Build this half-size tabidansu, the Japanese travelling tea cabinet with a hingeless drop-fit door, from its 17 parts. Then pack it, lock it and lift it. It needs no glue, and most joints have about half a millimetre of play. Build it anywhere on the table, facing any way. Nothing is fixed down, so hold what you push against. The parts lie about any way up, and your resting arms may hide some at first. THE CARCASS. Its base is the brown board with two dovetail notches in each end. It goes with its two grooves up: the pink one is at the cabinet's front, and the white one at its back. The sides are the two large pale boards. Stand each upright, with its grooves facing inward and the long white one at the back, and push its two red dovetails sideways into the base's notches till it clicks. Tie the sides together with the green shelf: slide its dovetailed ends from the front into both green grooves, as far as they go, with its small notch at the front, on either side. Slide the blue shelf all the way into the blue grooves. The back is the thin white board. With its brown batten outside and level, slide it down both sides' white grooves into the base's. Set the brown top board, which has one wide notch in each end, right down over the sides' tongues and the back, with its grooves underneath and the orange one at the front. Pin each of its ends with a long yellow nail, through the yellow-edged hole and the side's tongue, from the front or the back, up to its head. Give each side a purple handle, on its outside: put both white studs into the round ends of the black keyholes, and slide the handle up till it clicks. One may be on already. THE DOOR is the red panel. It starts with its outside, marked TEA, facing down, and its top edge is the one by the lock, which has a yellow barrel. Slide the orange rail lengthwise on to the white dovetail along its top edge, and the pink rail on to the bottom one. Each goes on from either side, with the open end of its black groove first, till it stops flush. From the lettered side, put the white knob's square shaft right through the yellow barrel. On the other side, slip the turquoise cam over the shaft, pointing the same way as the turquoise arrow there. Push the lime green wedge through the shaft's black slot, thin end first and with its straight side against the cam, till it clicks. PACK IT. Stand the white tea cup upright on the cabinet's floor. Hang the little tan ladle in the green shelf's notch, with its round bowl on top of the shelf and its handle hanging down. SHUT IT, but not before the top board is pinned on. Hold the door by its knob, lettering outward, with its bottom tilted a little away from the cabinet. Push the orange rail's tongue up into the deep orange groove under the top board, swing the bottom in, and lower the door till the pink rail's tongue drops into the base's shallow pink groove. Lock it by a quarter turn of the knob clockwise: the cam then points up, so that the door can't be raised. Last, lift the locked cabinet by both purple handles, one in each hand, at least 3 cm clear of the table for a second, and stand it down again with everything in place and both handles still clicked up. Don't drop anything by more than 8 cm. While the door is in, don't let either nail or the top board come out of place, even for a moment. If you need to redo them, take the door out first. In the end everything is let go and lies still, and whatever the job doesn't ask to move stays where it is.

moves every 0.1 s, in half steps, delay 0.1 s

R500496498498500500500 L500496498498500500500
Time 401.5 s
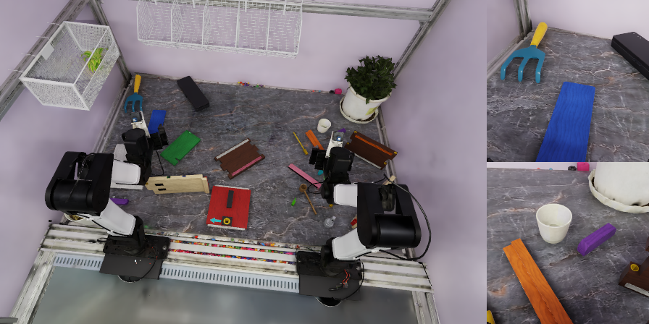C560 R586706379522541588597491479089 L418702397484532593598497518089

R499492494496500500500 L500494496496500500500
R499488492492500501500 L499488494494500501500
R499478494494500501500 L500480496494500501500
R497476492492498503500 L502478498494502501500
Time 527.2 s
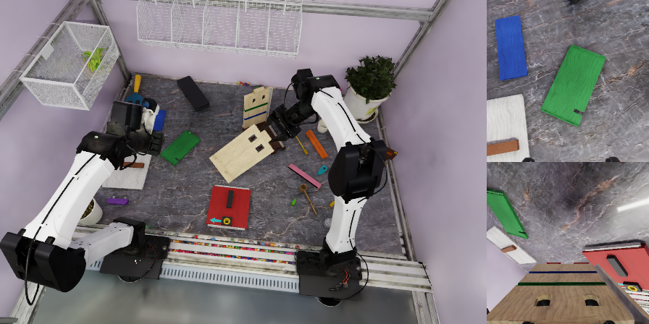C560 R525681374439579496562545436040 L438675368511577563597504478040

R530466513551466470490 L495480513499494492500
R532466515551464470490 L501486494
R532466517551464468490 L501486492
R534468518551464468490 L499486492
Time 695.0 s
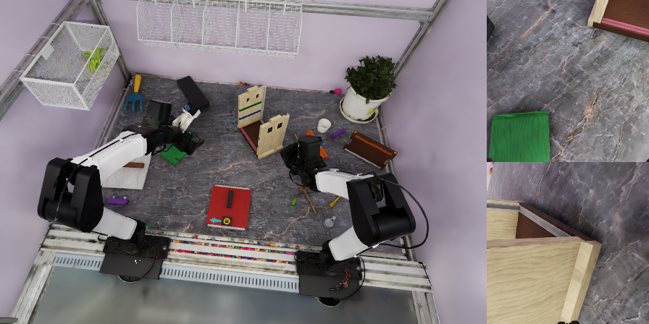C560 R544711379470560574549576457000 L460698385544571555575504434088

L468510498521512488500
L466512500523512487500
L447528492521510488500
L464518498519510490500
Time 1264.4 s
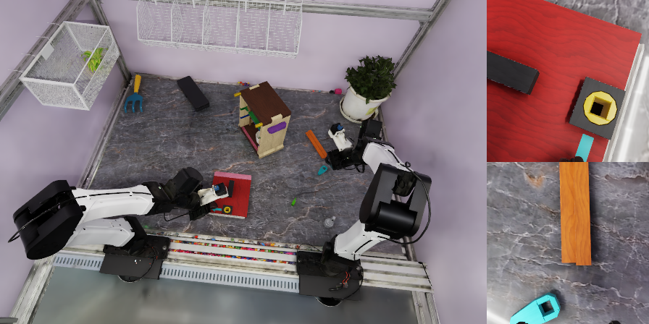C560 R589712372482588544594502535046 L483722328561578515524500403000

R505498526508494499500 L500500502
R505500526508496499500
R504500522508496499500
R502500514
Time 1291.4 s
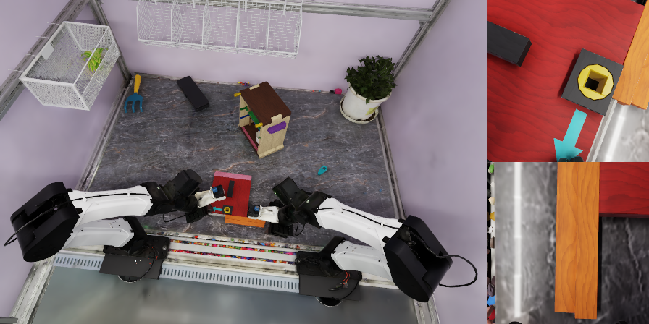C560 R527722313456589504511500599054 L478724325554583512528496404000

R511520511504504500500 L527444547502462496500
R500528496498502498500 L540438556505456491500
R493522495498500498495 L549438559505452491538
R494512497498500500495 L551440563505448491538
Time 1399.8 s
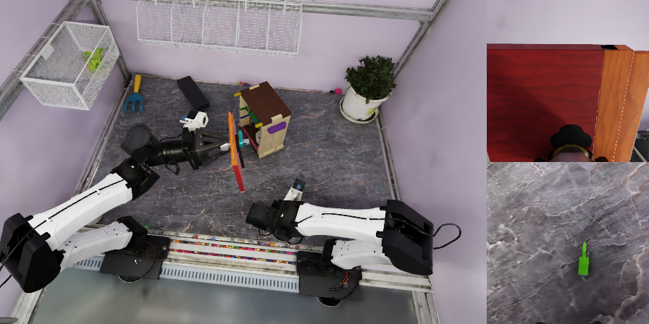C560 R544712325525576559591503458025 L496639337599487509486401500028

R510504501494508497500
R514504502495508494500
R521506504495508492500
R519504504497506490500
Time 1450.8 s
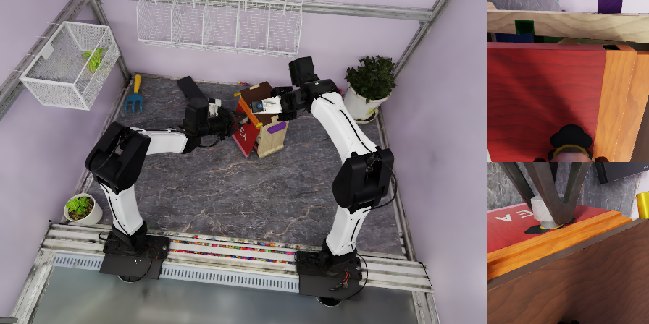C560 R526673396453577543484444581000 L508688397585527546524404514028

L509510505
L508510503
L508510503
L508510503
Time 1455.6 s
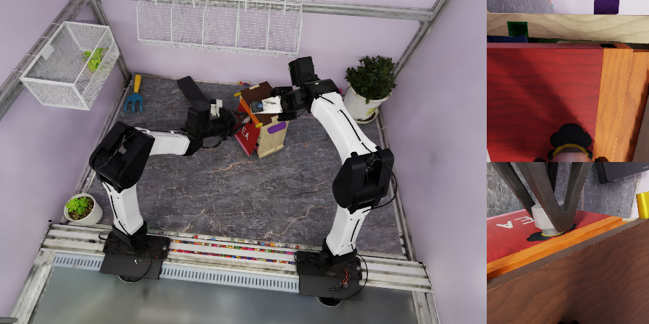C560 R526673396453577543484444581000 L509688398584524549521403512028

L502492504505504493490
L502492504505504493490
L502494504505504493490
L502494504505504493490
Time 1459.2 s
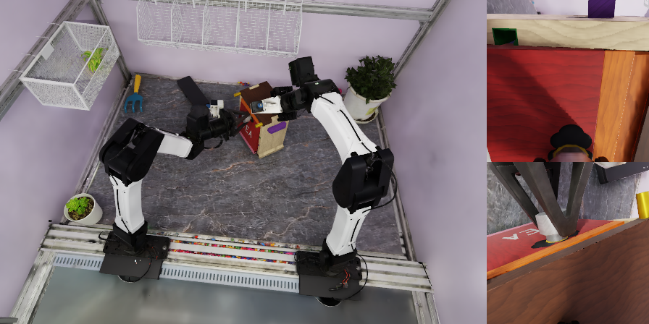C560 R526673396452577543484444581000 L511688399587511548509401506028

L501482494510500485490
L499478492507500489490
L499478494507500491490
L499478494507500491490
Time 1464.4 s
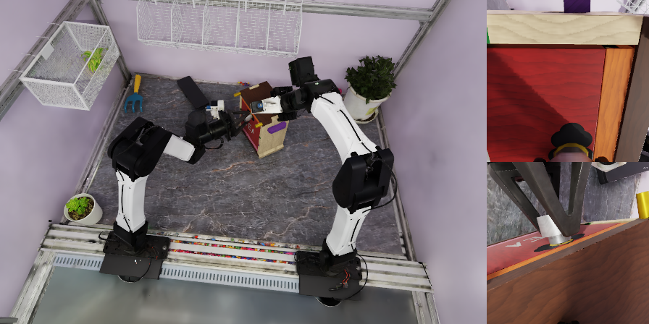C560 R526673396452577543484444581000 L511686399588498547498400500028

L500508502
L498510502
L500510502
L500512502
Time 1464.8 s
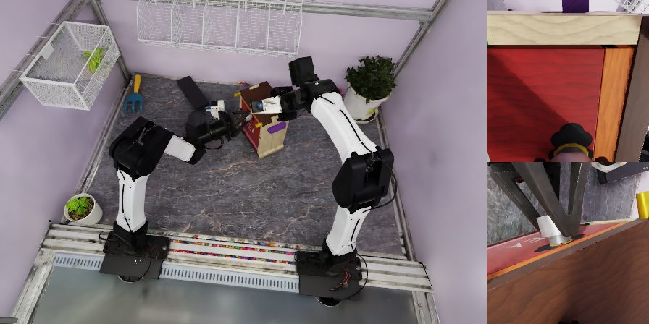C560 R526673396452577543484444581000 L511686399588496547497400499028

L500514502
L500516502
L500518502
L500520502
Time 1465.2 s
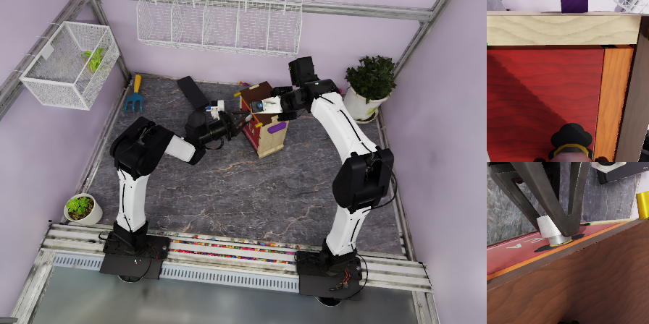C560 R526673396452577543484444581000 L511686399588495547496400498028

L498520502
L498520502496498504490
L500520502496498504490
L500520500494498505490
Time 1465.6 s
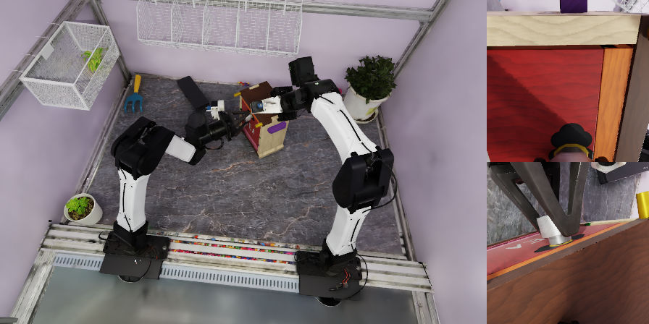C560 R526673396452577543484444581000 L511686399588495547495400497028

L498520502494498505490
L498520502494498505490
L498520502494498505490
L500520502494498505490
L498520502494498505490
L498518502494498505490
L498518502496498504490
L500518500496500504490
L500518500494500505490
L500518500494500505490
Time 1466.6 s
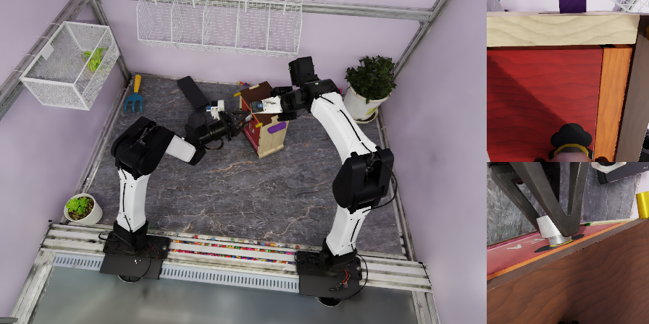C560 R526673396452577543484444581000 L511686399588495547496400496028

L500518500494500503490
L500518500494500503490
L500516500494500503490
L500512500
L500510498
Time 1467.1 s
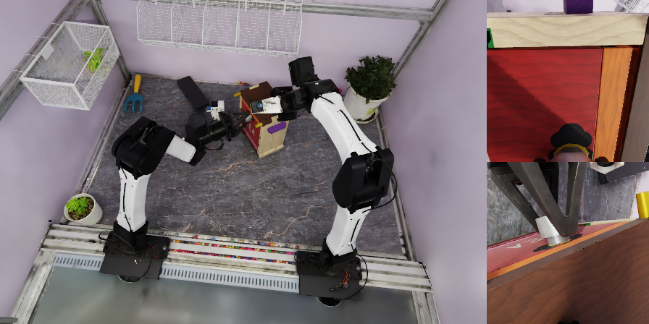C560 R526673396452577543484444581000 L511687399588495547496400497028

L500510498
L500510498
L498510500
L500510500
L500508498
L500510498
L500508500
L500506498
L500504498494500503490
L500504498494500505490
L500502498494500505490
L498502498494500505490
L498502498494500505490
L498502498494500505490
L500504496495500507490
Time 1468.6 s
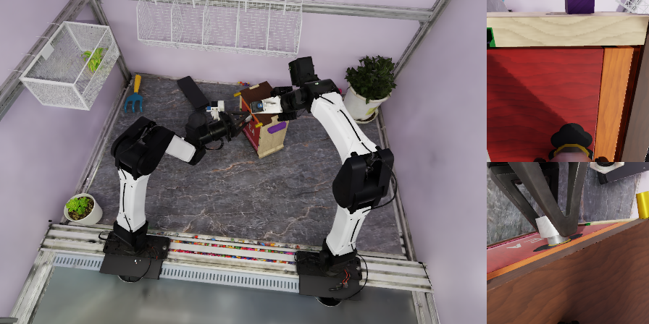C560 R526673396452577543484444581000 L511687399588496547497400498028

L500506496
L500508498
L498510498
L498510498
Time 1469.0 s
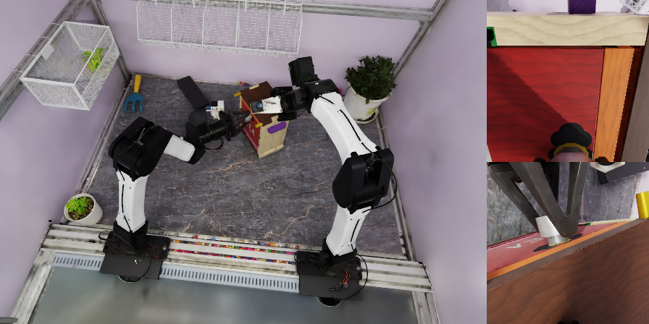C560 R526673396452577543484444581000 L511687399588499547499400499028

L498512498500500500490
L500512498
L500512498
L500512498
L498512498
L498512498
L498512498
L500512498
L500512498
L500512498
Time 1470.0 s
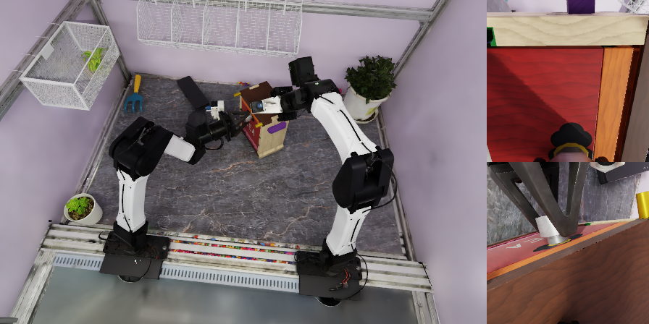C560 R526673396452577543484444581000 L511687399588498547498400498028

L498510498
L500510500
L500510500
L500510498
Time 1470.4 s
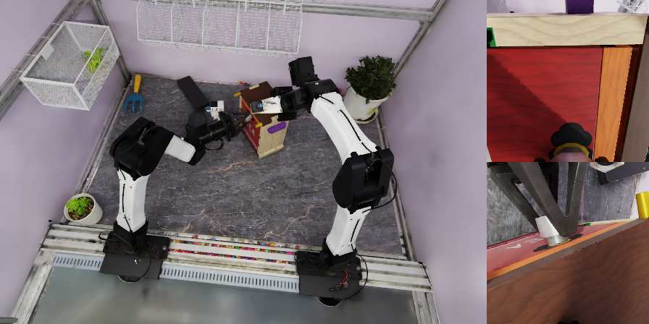C560 R526673396452577543484444581000 L511687399588497548498400498028

L500508500
L502504498
L502502498
L502498500
hold
L500496500496500504490
L500496500
L500494500494500505490
L500494500494500505490
L500494500
L500494500
L500494500
L500494500
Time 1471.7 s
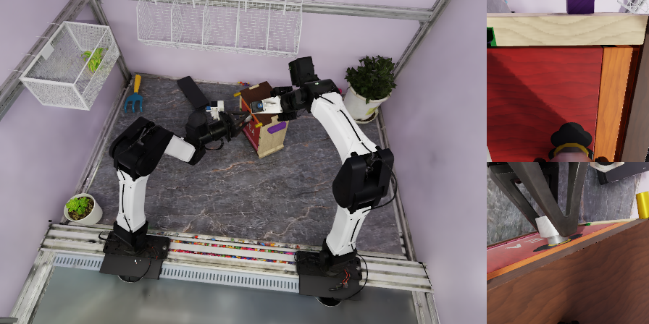C560 R526673396452577543484444581000 L511687399588498548498400498028

L500494500
L500494500
L500494500
L502494500
L502492500
L500490500
L500488502
L500488502
L502488500
L502490500
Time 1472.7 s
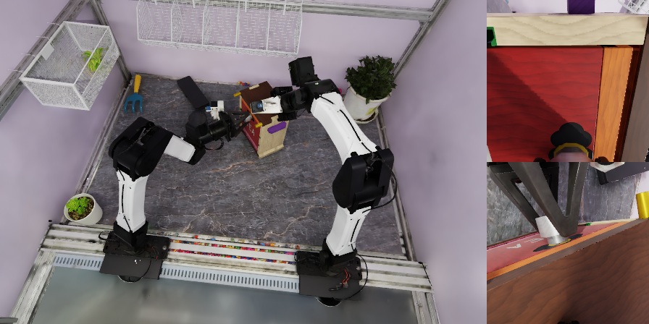C560 R526673396452577543484444581000 L511687399588498548499400499028

L502488502
L500488502
L500488502
L500488502
L500490500
L502488500
L502490500
L502488502
L500486502
L500486502
L502486502
L502486502
L502486502
L500486502
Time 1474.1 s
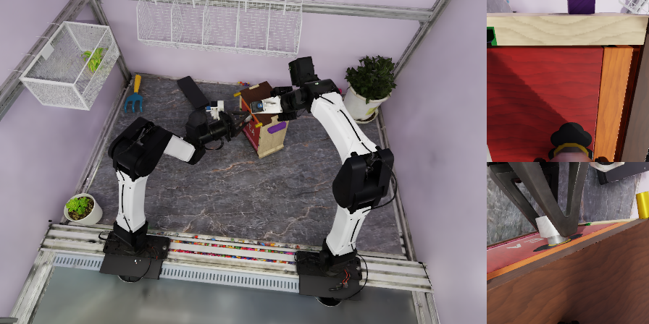C560 R526673396452577543484444581000 L511687399588499548499400499028

L500486502
L502488502
L502488502
L502486502
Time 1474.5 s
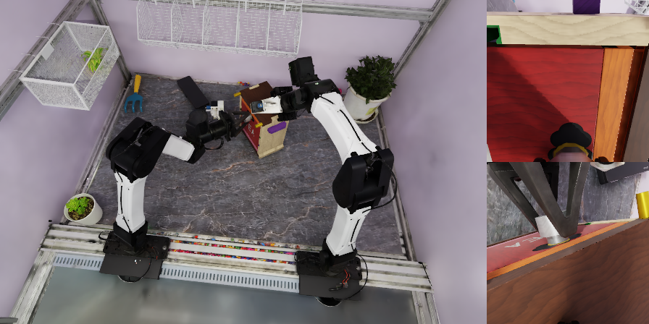C560 R526673396452577543484444581000 L511687399588502548502400502028

L500480502506500497490
L500480502506500497490
L500480502506500497490
L502480502506500497490
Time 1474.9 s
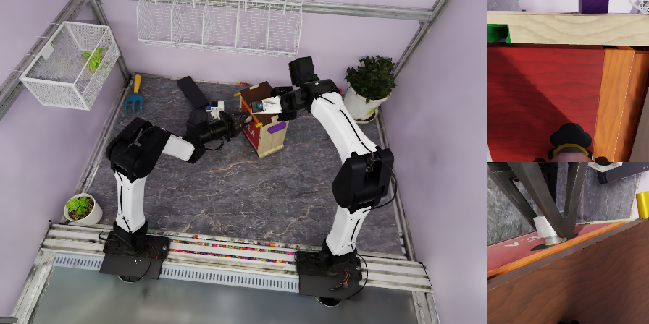C560 R526673396452577543484444581000 L511688399588503548502400503028

L500480502506500495490
L500480502506500495490
L500482502506500495490
L502482500506500495490
L500482502506500495490
L500482502506500495490
L500482502506500497490
L502482500
L500482500
L500484502
L500484502
L502484500
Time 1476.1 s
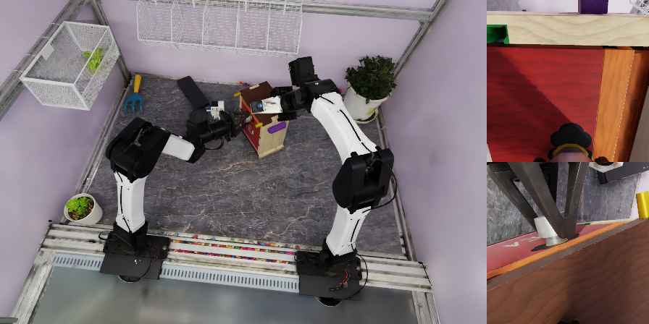C560 R526673396452577543484444581000 L511688399588503548502400503028

L500486500
L500490500
L500494500
hold
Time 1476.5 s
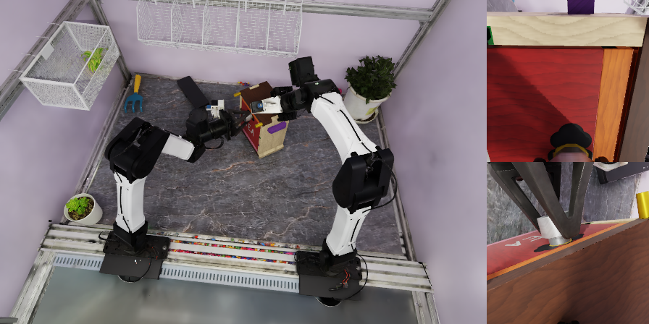C560 R526673396452577543484444581000 L511686399588502548502400501028

hold
hold
hold
hold
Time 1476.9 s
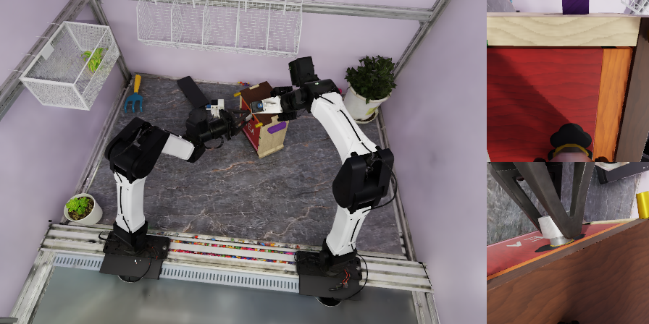C560 R526673396452577543484444581000 L511686399588501548501400501028

hold
L500504500
L500506500
L500508500
L500510500
L500512500
L500514500
L500516500
L500518500
L502520500
L502522498
L502524500
L500526500
L500524500
L500524500
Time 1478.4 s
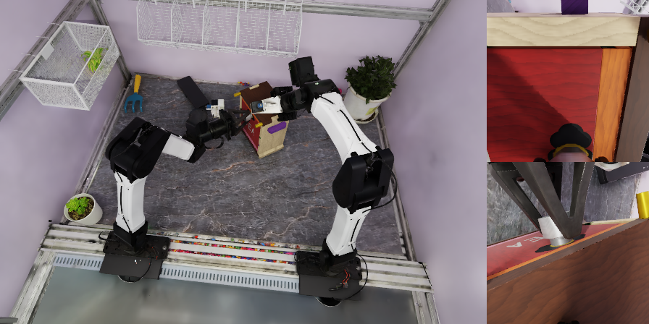C560 R526673396452577543484444581000 L511686399588501548501400500028

L500524498
L500524500
L500524500
L500524498
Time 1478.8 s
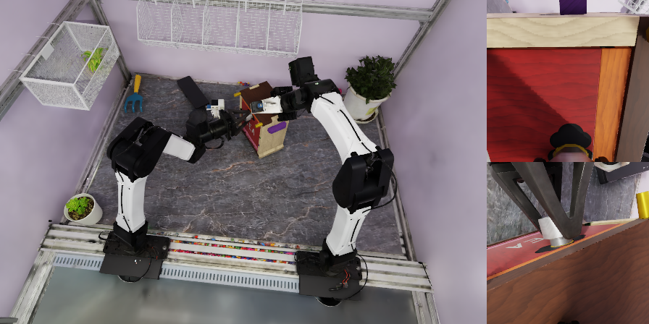C560 R526673396452577543484444581000 L511686399588499548500400498028

L500522498494500503490
L498520498494500503490
L498516498494500503490
L498516498494500503490
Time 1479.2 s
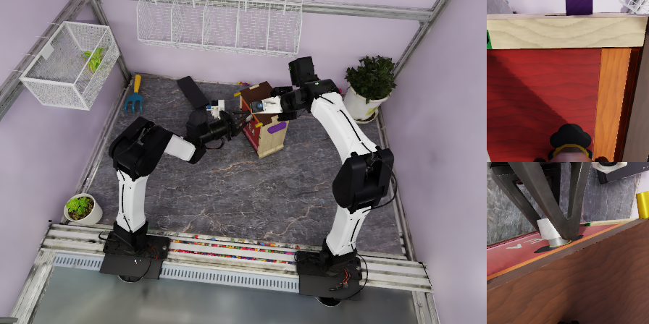C560 R526673396452577543484444581000 L511687399588499548500400498028

L500514498494500503490
L500514498494500503490
L500514498494500503490
L498514498494500503490
L498514498494500503490
L500514498494500503490
L500512498494500503490
L500512500494500503490
L500508500494500503490
L500504500494500503490
L500500498494500503490
L500498500494500503490
L500496500494500503490
L498494500494500505490
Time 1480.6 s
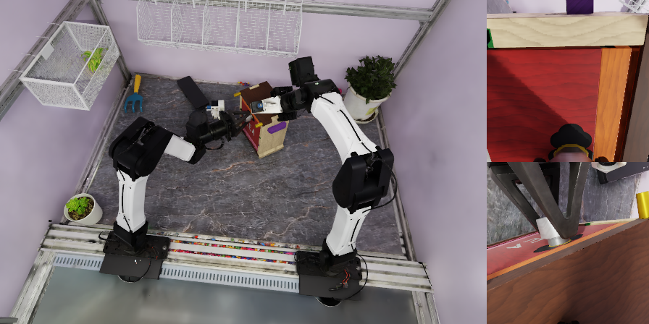C560 R526673396452577543484444581000 L511687399588499548500400498028

L500492498494500505490
L500492498494500505490
L500492498
L500492500
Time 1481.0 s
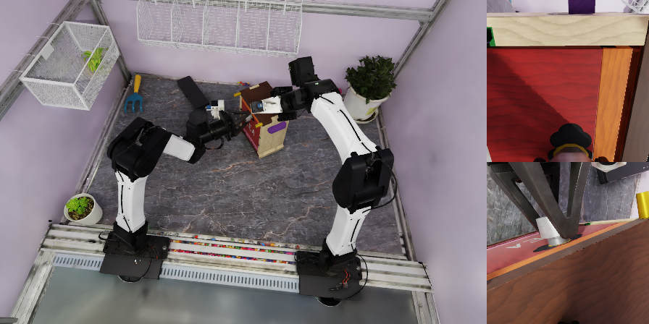C560 R526673396452577543484444581000 L511687399588501548501400500028

L500492500
L500494500
L500494500
L500488500
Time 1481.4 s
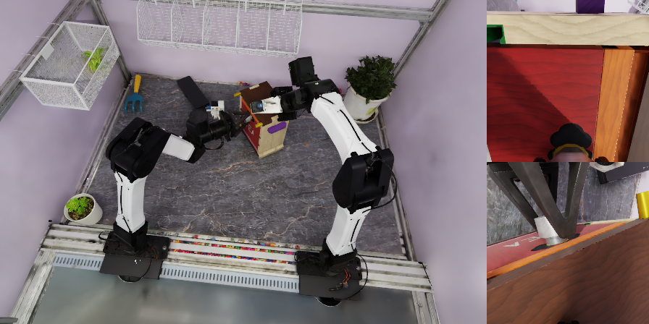C560 R526673396452577543484444581000 L511688399588503548502400502028

L500486500
L500484500
L500490500
L500494500
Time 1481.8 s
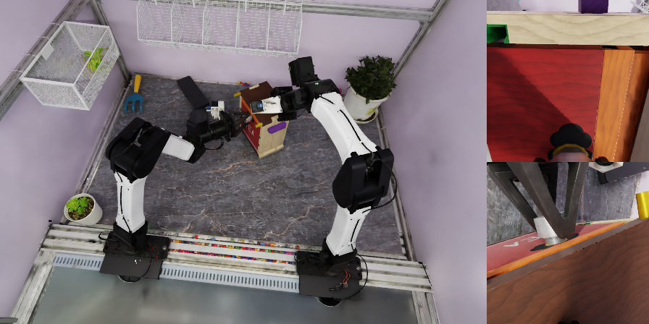C560 R526673396452577543484444581000 L511688399588504548503400502028

L500498500
L502500500
L502502500
L502504500
L500506502504500496490
L500506502504500496490
L500506502504500496490
L502506502504500496490
L502506502504500496490
L502504502
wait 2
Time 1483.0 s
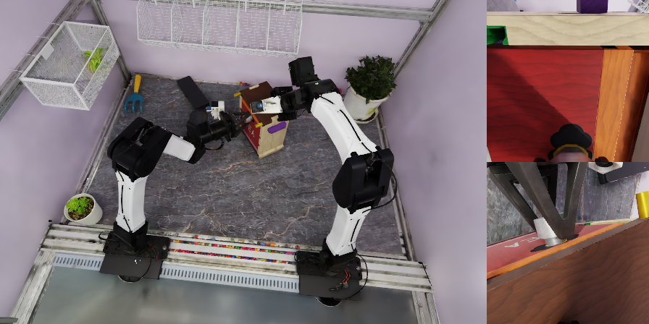C560 R526673396452577543484444581000 L511688399588502548502400501028

hold
hold
hold
hold
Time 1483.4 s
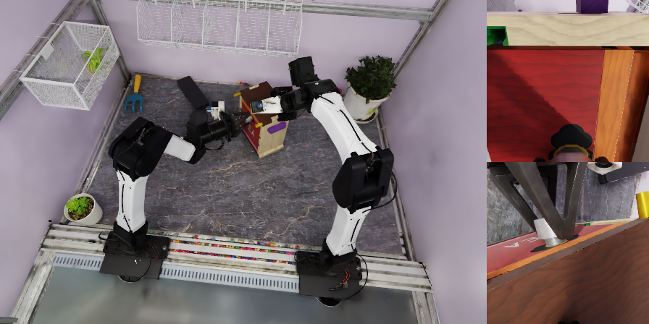C560 R526673396452577543484444581000 L511688399588501547501400500028

L498502500515498508490
L498504500528498515490
L498504500541498522490
L498504502547498525490
L498504500552500528490
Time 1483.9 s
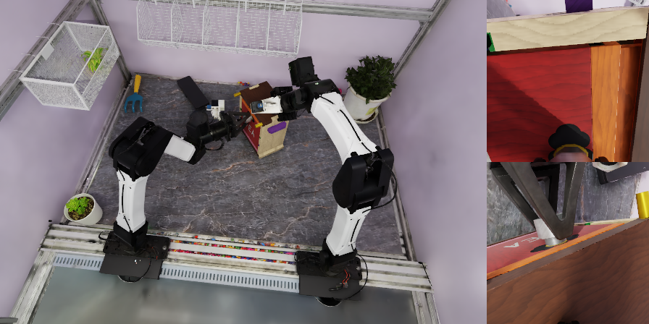C560 R526673396452577543484444581000 L511688399588500548506401490028

L500504500554500530490
L500504500554500530490
L500504500556500530490
L500504500556500530490
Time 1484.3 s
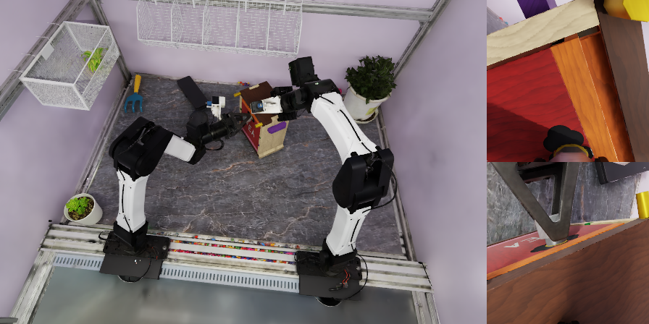C560 R526673396452577543484444581000 L511688399588500548518407467028

L502504500556500530490
L502504498556500532490
L502504498556500532490
L502504500556500532490
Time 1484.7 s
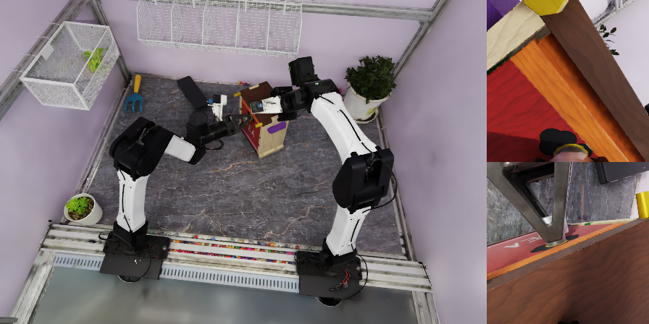C560 R526673396452577543484444581000 L511688399588500548529421446028

L500504500554500530490
L500504500554500530490
L502504500554502530490
L502504498554502532490
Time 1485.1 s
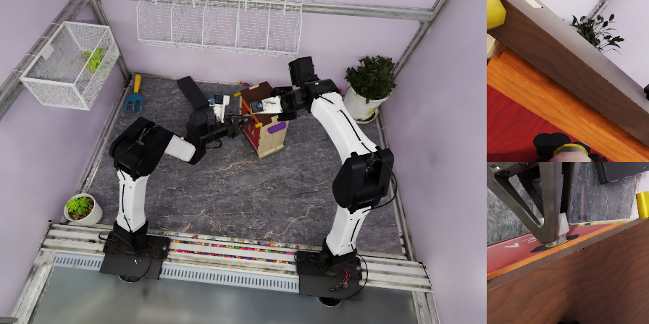C560 R526673396452577543484444581000 L511688399588500548538441429028

L502504498556502532490
L504504498556502532490
L504504498554502530490
L504504498554502530490
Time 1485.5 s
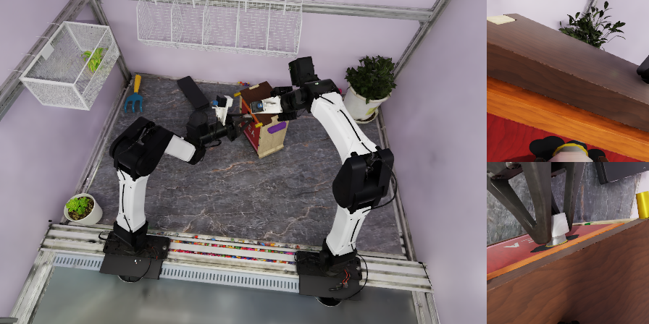C560 R526673396452577543484444581000 L511688399588500548544465417028

L504504498554502530490
L504504498554502530490
L504504498554504532490
L502504498541504524490
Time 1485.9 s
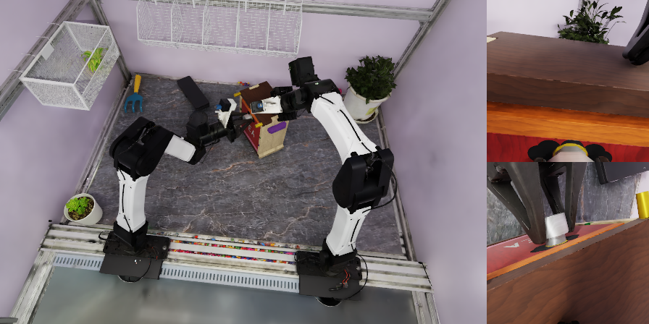C560 R526673396452577543484444581000 L511688399588500547547492412028

L504504498526504517490
L504504498513504511490
L504504498507504507490
L504504498505504506490
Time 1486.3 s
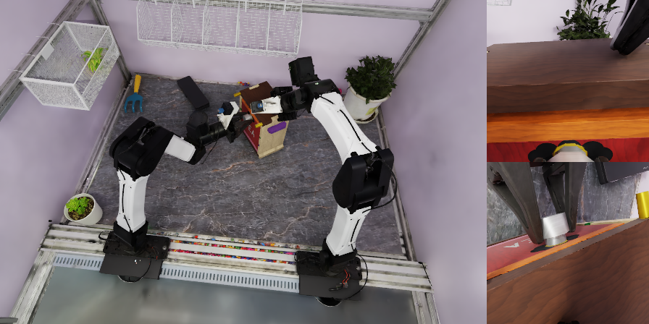C560 R526673396452577543484444581000 L511688399588500547547506412028

L504504498505504506490
L504504498505504506490
L504504498504504504490
L504504498
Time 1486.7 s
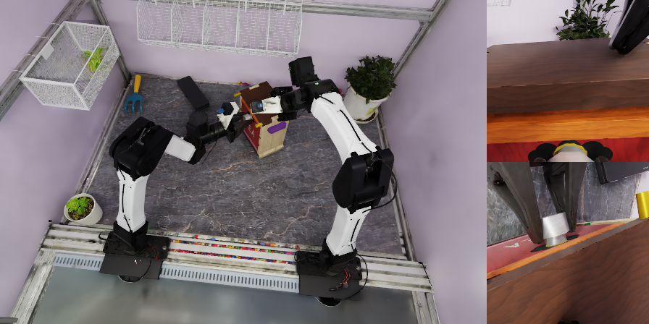C560 R526673396452577543484444581000 L511688399588500547547507412028

L504504498
L502504498
L502504498
L502504498
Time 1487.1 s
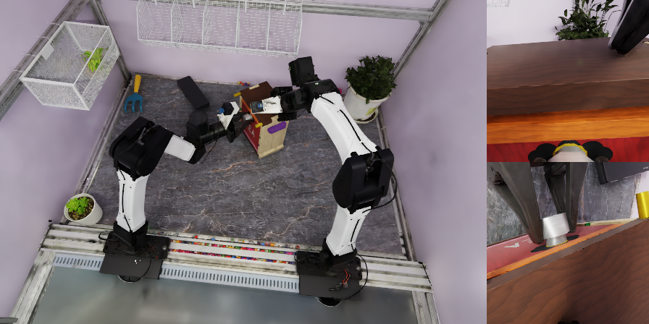C560 R526673396452577543484444581000 L511688399589500547546508412028

L502504498
L502504498
L502504498
L500504498
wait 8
L500504500498500502530
L500504500498500502530
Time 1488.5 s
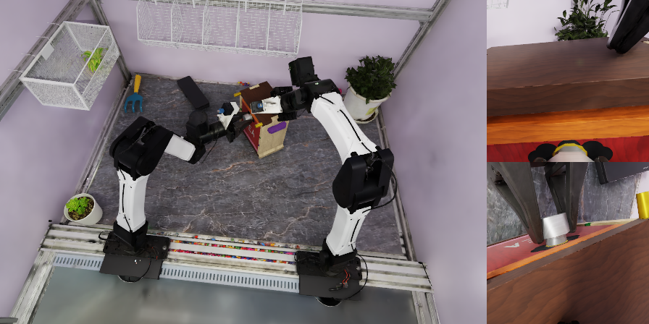C560 R526673396452577543484444581000 L511688399589500546546509412029

L500502500496498500525
L497490506491494495500
L495484509491492491500
L493484511491492491500
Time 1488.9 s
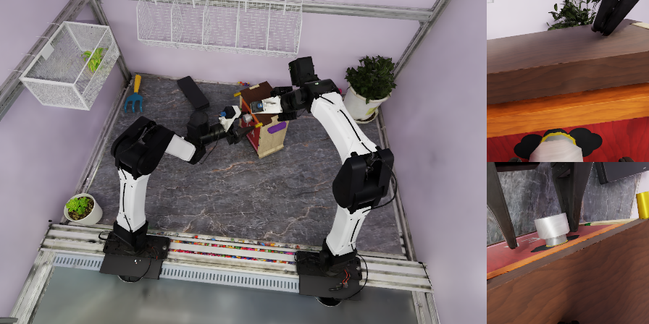C560 R526673396452577543484444581000 L512691398590502543542514411056

L495484509491492493500
L495484507493494495500
L496484504497496494500
L496484502
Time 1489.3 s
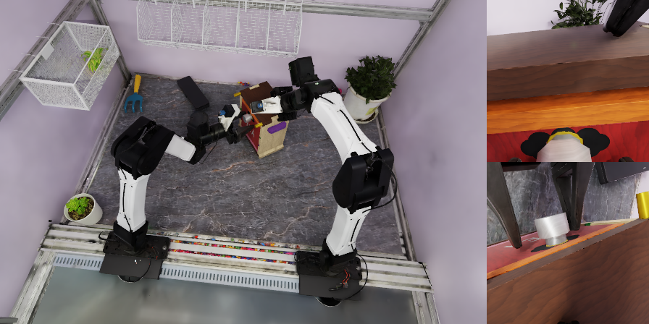C560 R526673396452577543484444581000 L511691399589502545545509411056

L498484500
L500486498
L500488498
L500494498
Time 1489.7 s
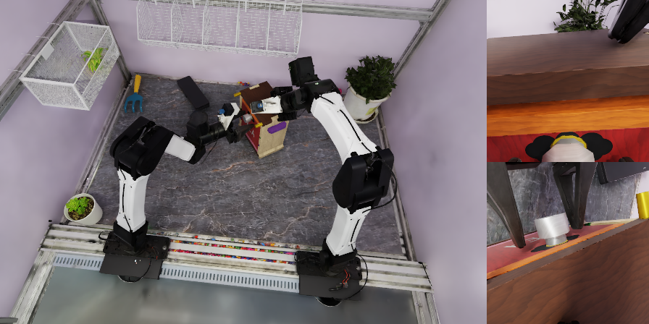C560 R526673396452577543484444581000 L511690399589501546546508411056

hold
hold
hold
hold
